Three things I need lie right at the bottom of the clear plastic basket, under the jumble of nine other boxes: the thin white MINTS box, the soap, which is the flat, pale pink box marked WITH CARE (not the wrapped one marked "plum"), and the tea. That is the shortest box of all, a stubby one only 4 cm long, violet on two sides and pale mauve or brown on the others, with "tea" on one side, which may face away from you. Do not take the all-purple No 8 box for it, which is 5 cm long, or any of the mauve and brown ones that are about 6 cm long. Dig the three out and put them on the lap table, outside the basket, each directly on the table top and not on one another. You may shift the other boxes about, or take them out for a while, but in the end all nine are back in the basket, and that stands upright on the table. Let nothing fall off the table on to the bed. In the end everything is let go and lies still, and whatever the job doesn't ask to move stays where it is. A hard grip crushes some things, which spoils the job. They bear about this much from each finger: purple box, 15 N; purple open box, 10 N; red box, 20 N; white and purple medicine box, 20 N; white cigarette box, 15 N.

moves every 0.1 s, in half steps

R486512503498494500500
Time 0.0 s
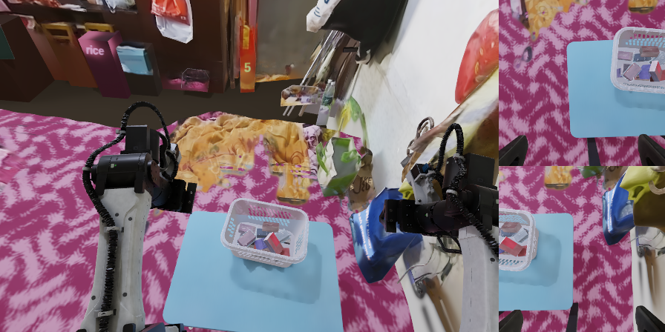C547 R593628334503588547600502491094 L456631348506590543599499488094

R474524505496486501500
R453542518494476501500
R432550530496464501500
R419558543500456502470
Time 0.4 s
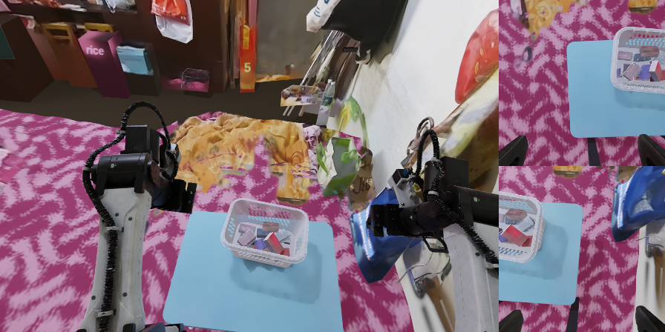C547 R586636336497591541600503502087 L456631348506590543599499488094

R414562550503452504470
R409564557505450505484
R404566562505448507500
R402568562506448511500
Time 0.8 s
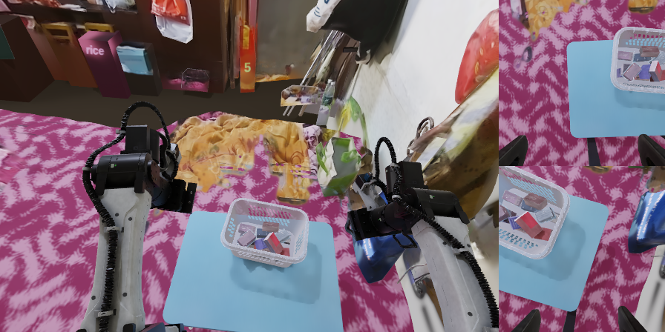C547 R573647342486592537597504525065 L456631348506590543599499488094

R402570560507448513500
R399570559509448513500
R397570557509448515500
R395570556511448514500
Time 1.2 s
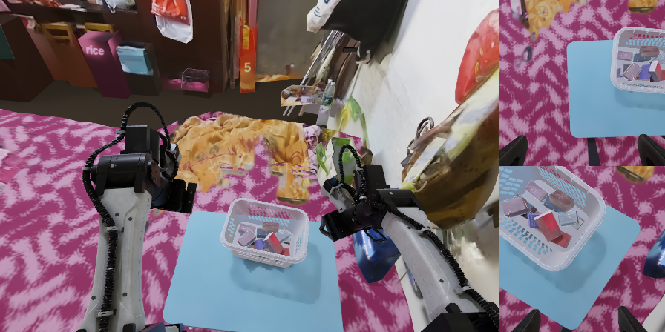C547 R560660350475591532588508547065 L456631348506590543599499488094

R397570555511448516500
R396570553512448518500
R396570551512448518500
R395572547514448518500
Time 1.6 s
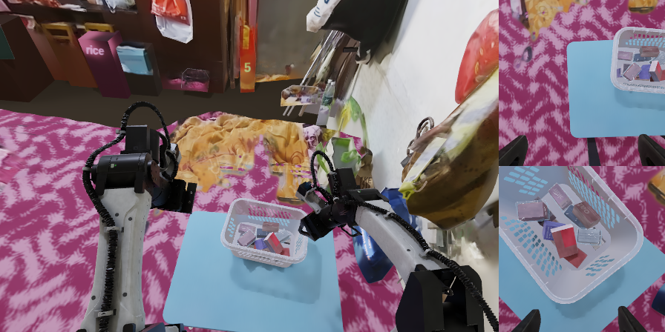C547 R547673357463589526575512565065 L456631348506590543599499488094

R392574544514448518500
R394576543514448520500
R396578543514450520500
R409572543516458517500
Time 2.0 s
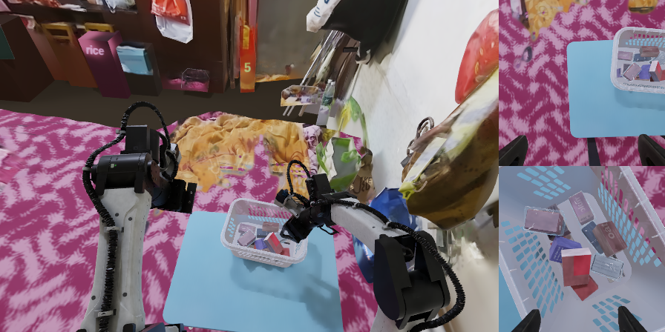C547 R534688363454587519559514580065 L456631348506590543599499488094

R415560545518464517500
R434542539517474515500
R451530532515482513500
R464508523513488512500
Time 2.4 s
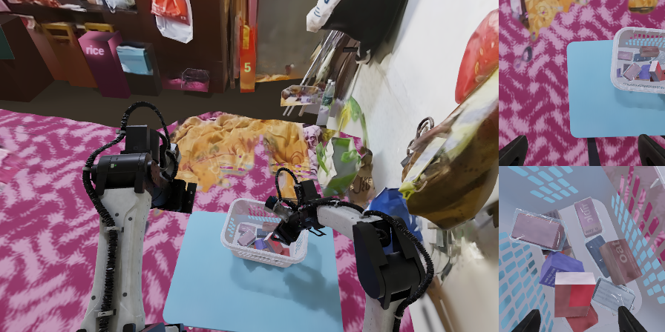C547 R528698367450585518551512585065 L456631348506590543599499488094

R469496516508490511500
R471494508504490509500
R474496501502490510500
R474496501502490508500
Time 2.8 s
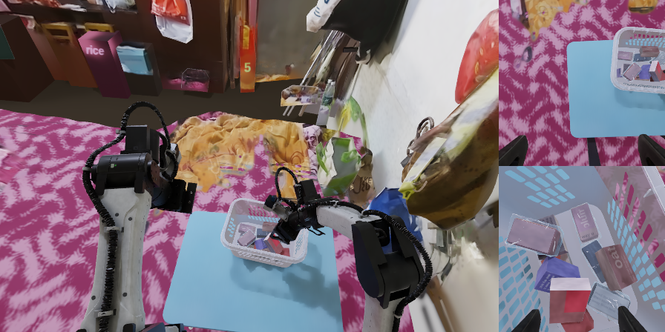C547 R528698368449584519550510586065 L456631348506590543599499488094

R474496501502490508500
R478496502502492508500
R484494503501496506500
R493494504
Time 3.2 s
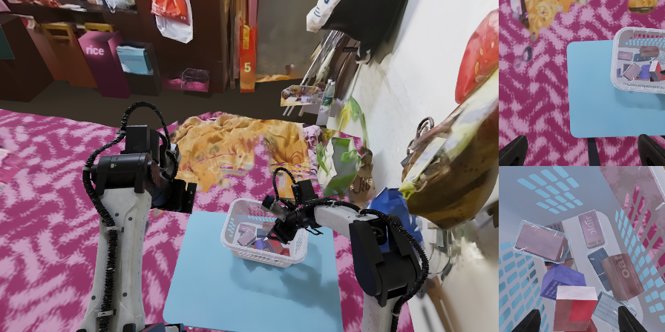C547 R525698368446582518547512588065 L456631348506590543599499488094

R496496503
hold
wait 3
R503518495495500497500
R502534489491500496500
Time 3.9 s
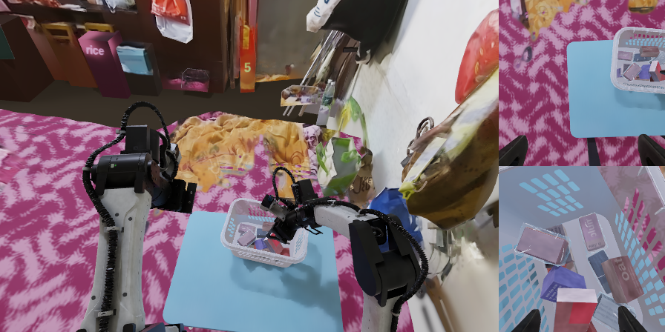C547 R525698368446582517546512588065 L456631348506590543599499488094

R503546485487500496500
R505552483487500494500
R507548484487502494500
R507546484487502496500
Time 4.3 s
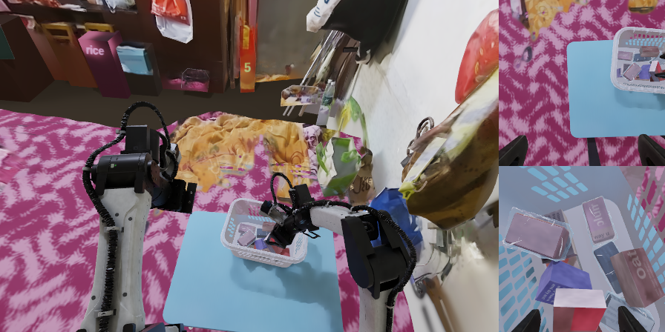C547 R525706366447584512546517587065 L456631348506590543599499488094

R509544484487502496500
R509542482489500496500
R507528486491500496500
R506516491493502497500
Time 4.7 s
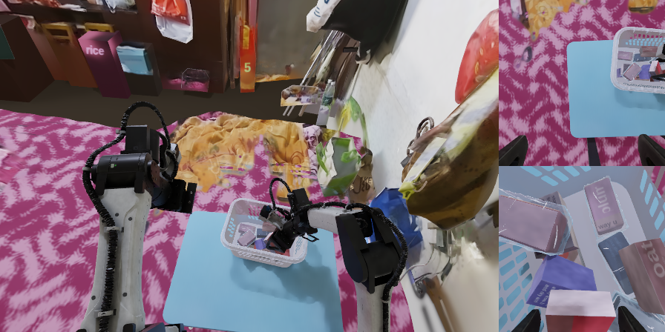C547 R525711364448585508547521586065 L456631348506590543599499488094

R505508493
R505506493
R505506493
R505506495
R505506493498500498468
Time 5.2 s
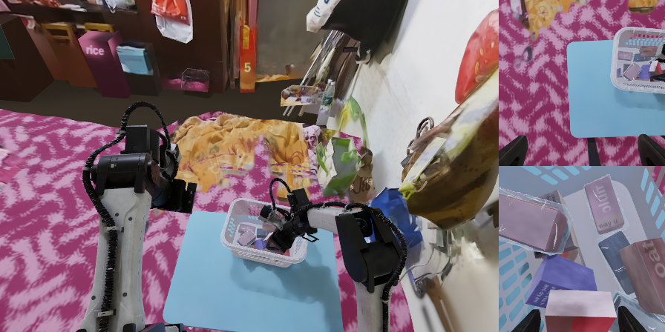C547 R525711364448585507547521586057 L456631348506590543599499488094

R505506493498500498468
R505506493498500498483
R505506493498500498494
R505508493496500499494
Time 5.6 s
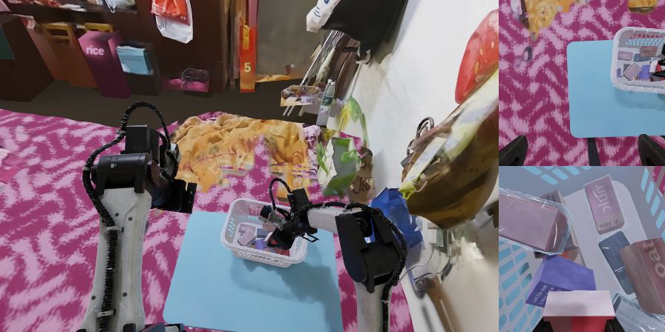C547 R525712364448585507547521586040 L456631348506590543599499488094

R505508493496500499494
R504492499500500500504
R501476504504500501500
R500460510511500502500
R499444515515500503500
R499444515513500504500
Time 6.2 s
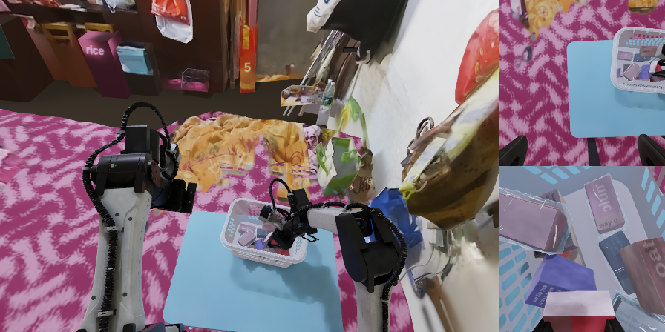C547 R525711364448585508547521586039 L456631348506590543599499488094

R498446513513500504500
R500454510511500502500
R500460508509500502500
R500462508509500502500
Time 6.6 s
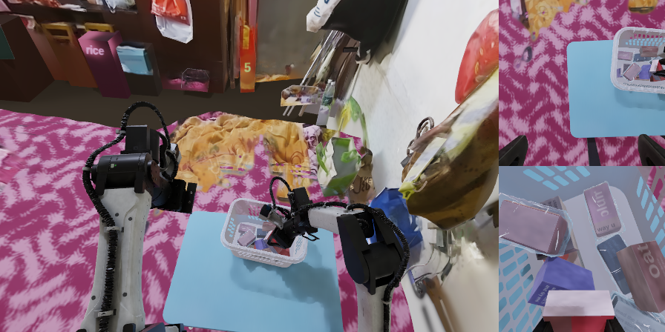C547 R525710365448585509547520586039 L456631348506590543599499488094

R500460508509500502500
R502466508508500500500
R503478504
R502496500
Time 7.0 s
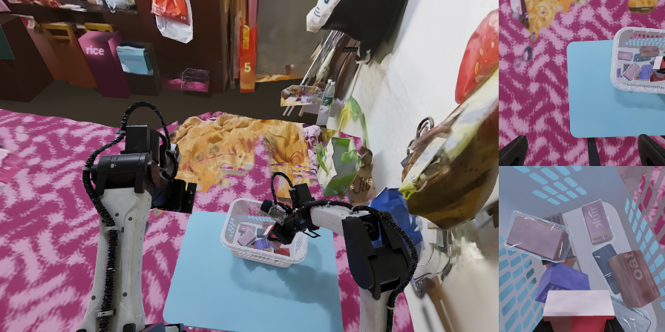C547 R524704367447584513546516587039 L456631348506590543599499488094

R504506497
R504506497
R504506497
R504506497
R502506500
R502506500
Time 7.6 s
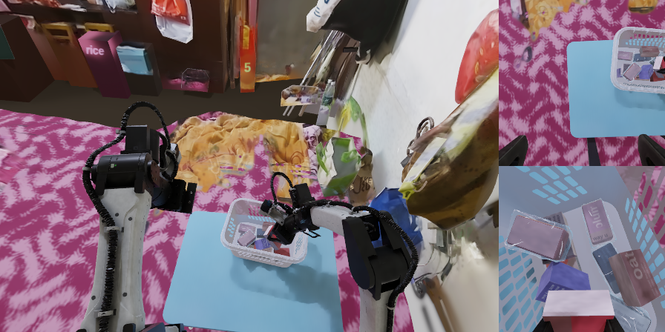C547 R525704367447584513546516587039 L456631348506590543599499488094

R502506498
R502504498
R502504498
R502468498499500496500
R504432499499500494500
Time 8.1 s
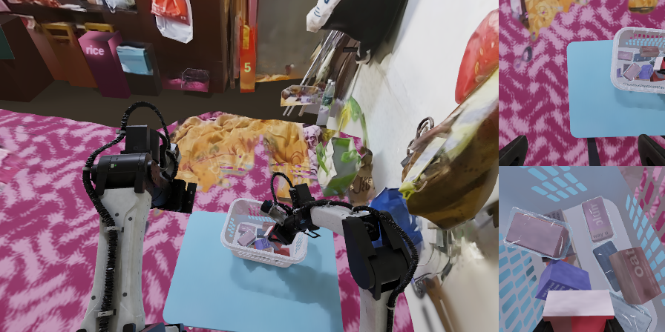C547 R525704365449585511547517587039 L456631348506590543599499488094

R505386493502498487500
R501344494507496484500
R497336472507492476500
R493352444504488467500
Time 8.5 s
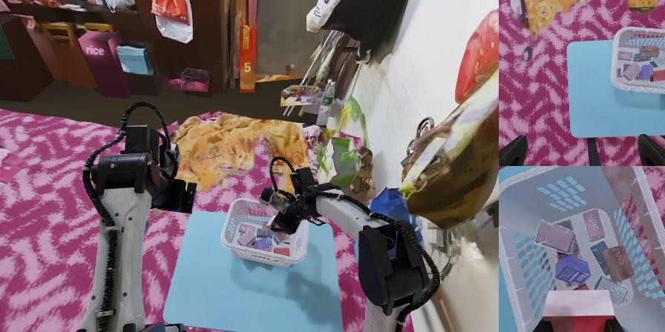C547 R525683365455588514546509588039 L456631348506590543599499488094

R491392412493484456500
R491420394490484449500
R493452383490482447500
R495472381491482447500
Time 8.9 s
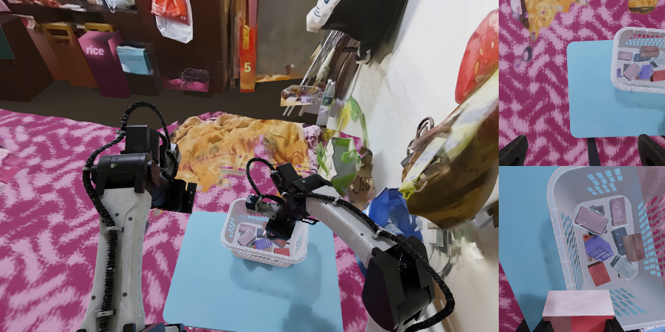C547 R520672349475597506535503594039 L456631348506590543599499488094

R491500392494484450500
R487524403497486452500
R487560415496488458500
R489584423497490462500
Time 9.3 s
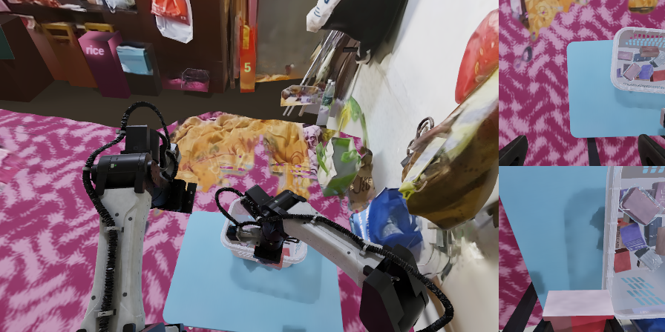C547 R515677332496600501521500598039 L456631348506590543599499488094

R488608441498494468500
R480624459501496475500
R473646477502498481500
R471656487506498487500
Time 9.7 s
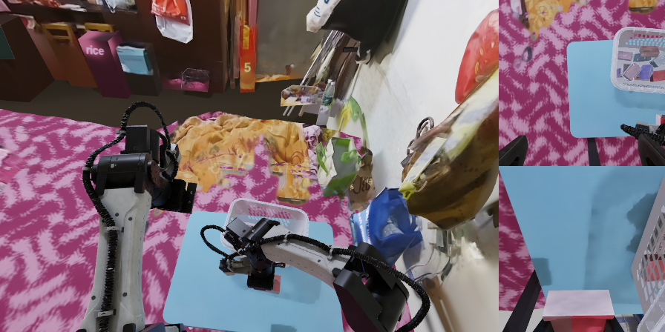C547 R514696322510599496514502599039 L456631348506590543599499488094

R473648499509500494500
R473638507510502500500
R476610515511504504500
R479588516511504504500
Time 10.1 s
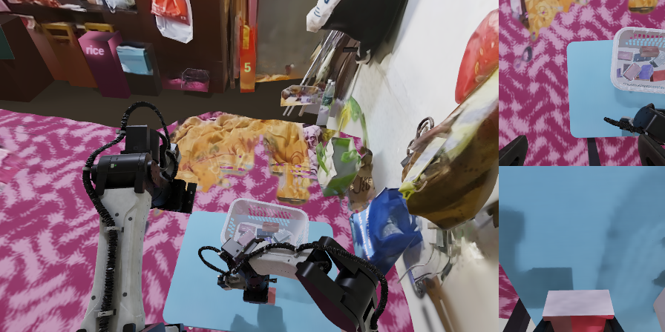C547 R512715321513599497513502599039 L456631348506590543599499488094

R482556514509504504500
R486534511509504502500
R493522505506504499500
R498520500504504497500
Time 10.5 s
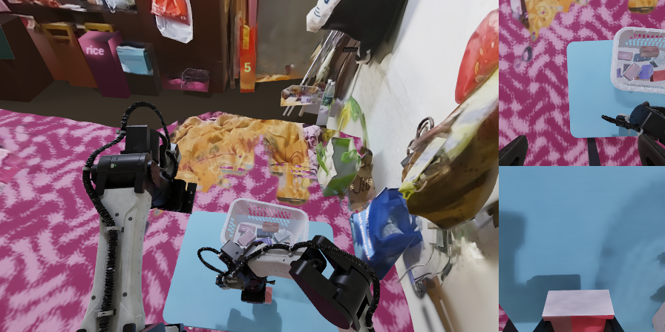C547 R510718322509600500513499599039 L456631348506590543599499488094

R502520498501504496500
R501518496501504496500
R503516495501504496500
R502510498
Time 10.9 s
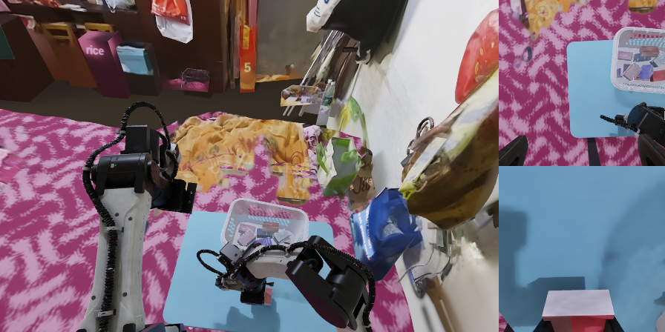C547 R510720322511599500514498599038 L456631348506590543599499488094

R502504500
hold
hold
hold
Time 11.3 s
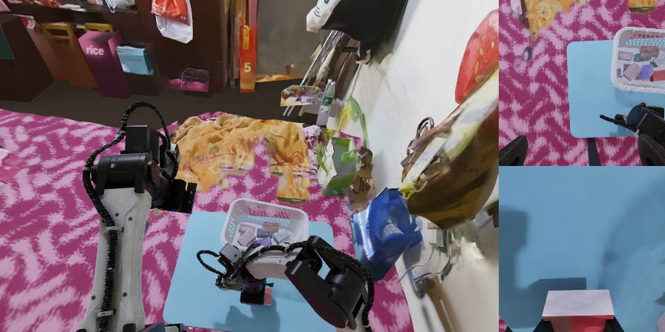C547 R510720322511599500515498599038 L456631348506590543599499488094

R505510495497500496500
R511522492495500493500
R514526489492500491500
R512524489493500493500
R507512495
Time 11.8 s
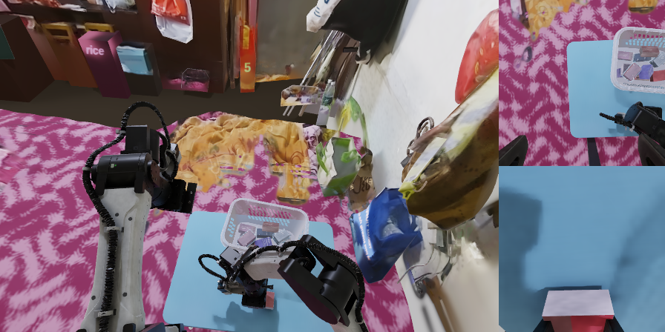C547 R512725320516599497515501599039 L456631348506590543599499488094

R504504497
hold
R500500500
R502500498498500500536
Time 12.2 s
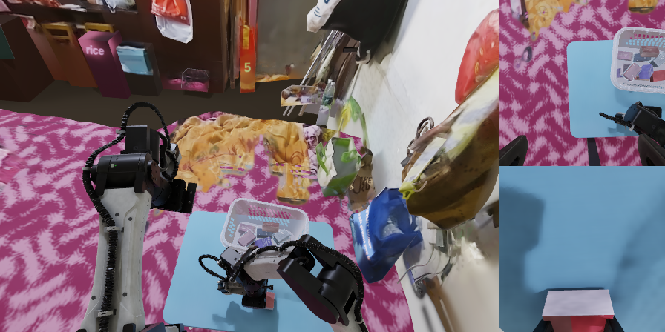C547 R512725320516599497515501599046 L456631348506590543599499488094

R502500498498500498536
R495486503503500504521
R488472511505500507500
R481456516508500511500
R474440522513500516500
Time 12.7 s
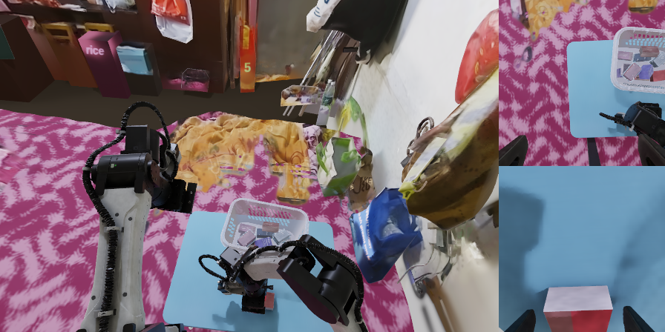C547 R512724321515599498515500599073 L456631348506590543599499488094

R472400524513498516500
R474366522511498512500
R469336516505490515500
R460316516503480518500
